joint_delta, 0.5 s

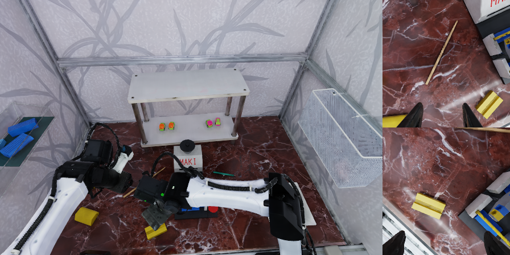R joints 72 111 94 -53 10 25, 165 108 136, 25 25 -94, 70 -71 -1, 88. L joints -6 66 57 -55 9 14, 259 244 180, 41 -21 -89, -42 -91 2, 46. Camera -116 22 828, 70 -4 -72, -6 -100 0

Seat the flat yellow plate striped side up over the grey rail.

R603594430630660807501 L497487505482490500501
